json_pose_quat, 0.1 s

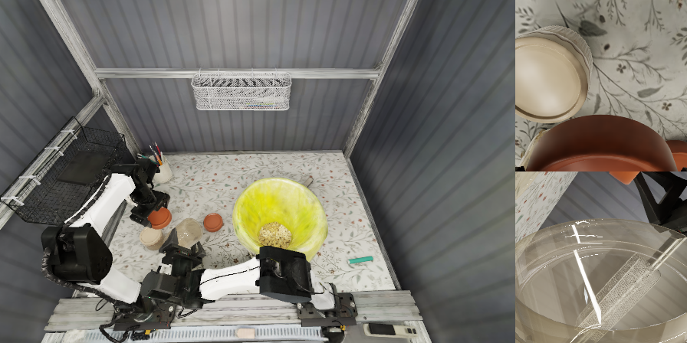R 177 162 197, 98 14 -12, 1 63 77, 84. L 283 297 153, -1 0 -100, 91 -42 -1, 84. Camera -130 -71 883, 65 -1 -76, -2 -100 0
{"right": {"position": [0.177, 0.162, 0.197], "rotation": [0.575, 0.276, 0.697, 0.327], "gripper": 0.084}, "left": {"position": [0.283, 0.297, 0.153], "rotation": [0.002, -0.843, -0.539, 0.002], "gripper": 0.084}}

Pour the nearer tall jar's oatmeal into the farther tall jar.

{"right": {"position": [0.180, 0.148, 0.190], "rotation": [0.510, 0.387, 0.640, 0.424], "gripper": 0.071}, "left": {"gripper": 0.070}}
